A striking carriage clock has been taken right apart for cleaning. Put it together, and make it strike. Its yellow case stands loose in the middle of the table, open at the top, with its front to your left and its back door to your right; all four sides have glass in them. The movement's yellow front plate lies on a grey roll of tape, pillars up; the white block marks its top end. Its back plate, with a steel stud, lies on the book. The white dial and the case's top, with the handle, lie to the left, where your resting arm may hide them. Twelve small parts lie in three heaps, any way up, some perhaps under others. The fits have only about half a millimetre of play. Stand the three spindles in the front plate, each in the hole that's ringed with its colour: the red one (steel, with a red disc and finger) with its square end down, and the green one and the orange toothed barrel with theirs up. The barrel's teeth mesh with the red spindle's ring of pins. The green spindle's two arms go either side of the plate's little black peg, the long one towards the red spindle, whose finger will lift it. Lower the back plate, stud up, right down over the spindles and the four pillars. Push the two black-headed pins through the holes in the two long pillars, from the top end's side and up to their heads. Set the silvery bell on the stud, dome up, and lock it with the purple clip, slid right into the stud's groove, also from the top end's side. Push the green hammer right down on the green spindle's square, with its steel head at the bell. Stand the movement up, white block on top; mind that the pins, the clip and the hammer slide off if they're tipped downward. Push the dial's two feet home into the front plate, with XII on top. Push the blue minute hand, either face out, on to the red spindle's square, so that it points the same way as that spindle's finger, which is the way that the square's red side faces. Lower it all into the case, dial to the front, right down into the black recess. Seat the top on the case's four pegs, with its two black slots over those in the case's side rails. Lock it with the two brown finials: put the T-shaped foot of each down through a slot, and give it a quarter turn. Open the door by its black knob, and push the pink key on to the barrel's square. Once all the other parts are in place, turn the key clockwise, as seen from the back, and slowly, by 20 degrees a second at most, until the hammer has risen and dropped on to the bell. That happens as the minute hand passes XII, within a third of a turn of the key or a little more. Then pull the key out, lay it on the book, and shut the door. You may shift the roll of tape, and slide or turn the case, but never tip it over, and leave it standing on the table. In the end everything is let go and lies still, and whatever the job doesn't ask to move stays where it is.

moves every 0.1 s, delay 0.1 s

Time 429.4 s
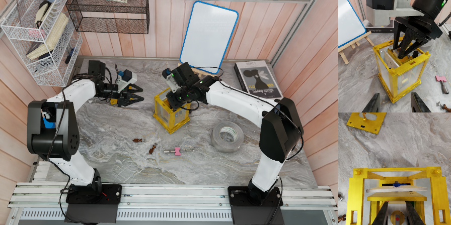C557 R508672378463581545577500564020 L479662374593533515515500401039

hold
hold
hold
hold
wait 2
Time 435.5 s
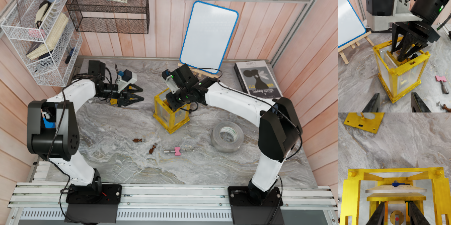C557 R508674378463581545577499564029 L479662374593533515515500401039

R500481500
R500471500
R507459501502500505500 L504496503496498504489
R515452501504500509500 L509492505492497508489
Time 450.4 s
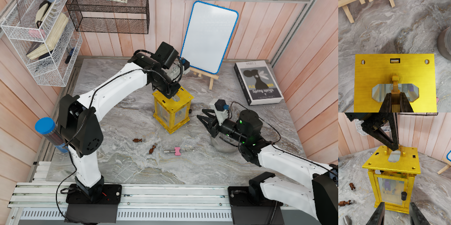C557 R535665356424520562564500577029 L510659377539587531566498425011

L500505499
L500505499
L500505499
L499503499
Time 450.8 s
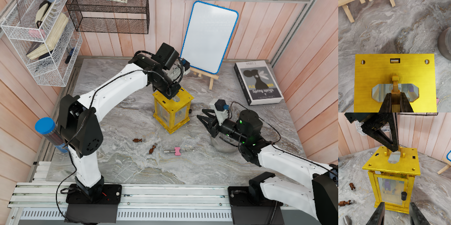C557 R535665356424520562564500577029 L511660376538587532566499425011

hold
hold
hold
hold
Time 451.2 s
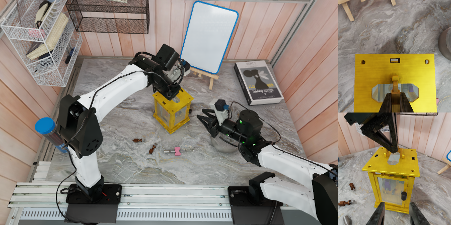C557 R535665356424520562564500577029 L511660376537587532567499426011

hold
hold
L498500501
L496500503499499500490
L496500503
L496500503
L497500502
L497499502
L497500502
L497500502
L498499501
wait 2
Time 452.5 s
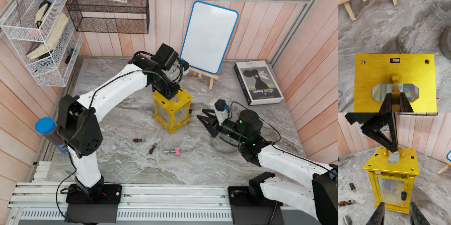C557 R535665356424520562564500577029 L510660376537587532567499426011

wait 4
L503502499
L505503497500501501490
L505503497
L504503498
L504503499
L504502499
L503502499
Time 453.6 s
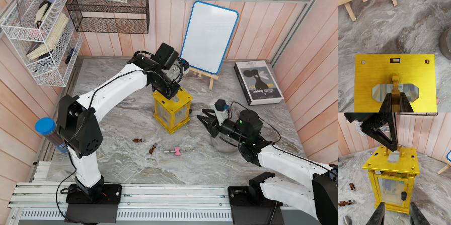C557 R535665356424520562564500577029 L510659376537587533567499426011

L502503499
L501504499
L500504500
L500504500
L500503500
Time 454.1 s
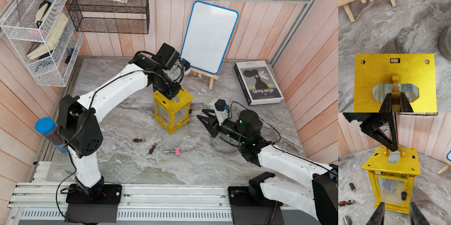C557 R535665356424520562564500577029 L511659376537587532567499426011

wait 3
L498501501
L496501502
L496502503
L496504503
L497505502
L497508502
L497509502
L497510502
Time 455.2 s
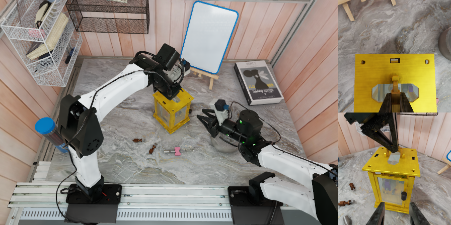C557 R535665356424520562564500577029 L511660376537587532567499426011

L497508503
L497507502
L497507502
L497507502
L497507502
L498507502
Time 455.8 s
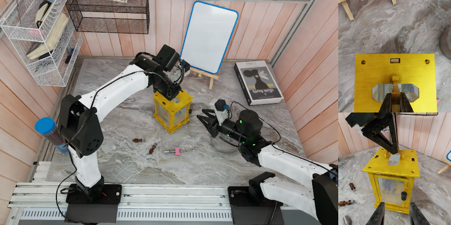C557 R535665356424520562564500577029 L511661376537587532567499426011

L498507502
L498507502
L498507501
L498507501
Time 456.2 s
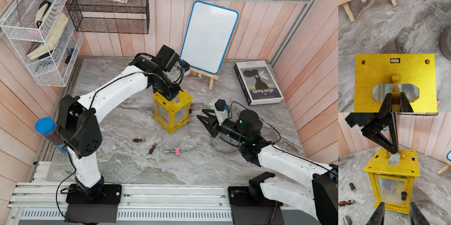C557 R535665356424520562564500577029 L511661376538586533567499426011

L498507499
L498507499
L498507499
L498507499
L498507499
L498507499
L498507499
L498507499
L498507499
L499507499
L498507499
L498507499
L498507499
L498507499
L498507499
L498507499
L498507499
L498507499
L498507499
L498507499
L498507499
L499507499
L499508500
L499509500498502502490
L501509498
L503509496499502502490
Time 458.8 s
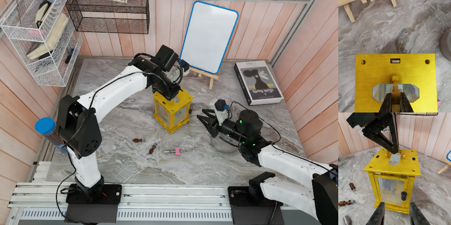C557 R535665356424520562564500577029 L510661377538586533567499426011

L502509496499500502490
L500509496498498502490
L498509498498497502490
L497509500498497502490
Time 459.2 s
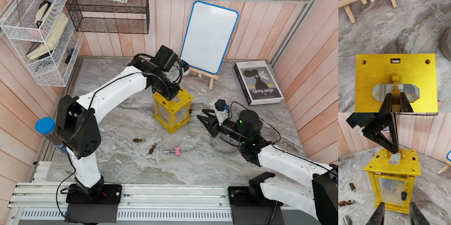C557 R535665356424520562564500577029 L510661377539586534567499426011

L498509499497499502490
L499509499497500502490
L501509497497500502490
L502509496497500502490
L502509497497500502490
L501509497497500502490
L501509497498500502490
L501509497498500502490
L501509497497500502490
L501509497497500502490
L501509497497500502490
L501509497497500502490
L501509497498500502490
L501509497498500502490
L500509498498500502490
L500508498498500502490
L500509498497500502490
L500509498497500502490
L500510498497500502490
L500510498498500502490
L500510498498500502490
L500510498498500502490
L500510498497500502490
L500510498497500502490
L500510498497500502490
L500510498497500502490
L500510498498500502490
L500510498498500502490
L500510498498500502490
L500510498497500502490
L500510498497500502490
L500510498497500502490
L499509498497502502490
L497508498497505503490
L498505497497510503490
L500503495498515503490
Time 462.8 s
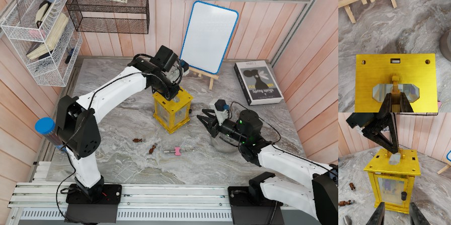C557 R535665356424520562564500577029 L510662377539586533566499425011

L500497496499518501490
L500497495500522501490
L500497494500525502490
L500497493500527502490
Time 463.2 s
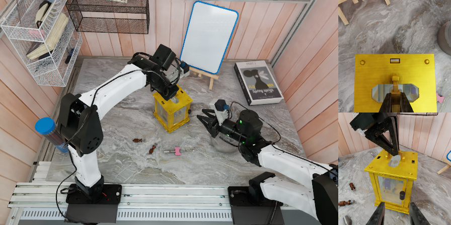C557 R535665356424520562564500577029 L510663377542587528558498418011

L500497491501528502490
L500497489501528502490
L500497487500528502490
L500497487500529502490
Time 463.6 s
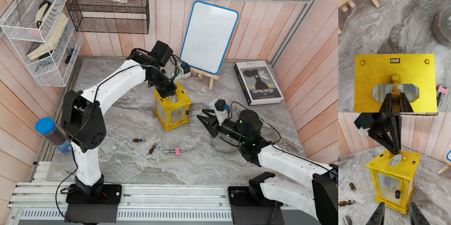C557 R535665356424520562564500577029 L510663378546587521543499410011

L500497486499529502490
L500497484499529502490
L500497484499527502490
L499497484499526501490
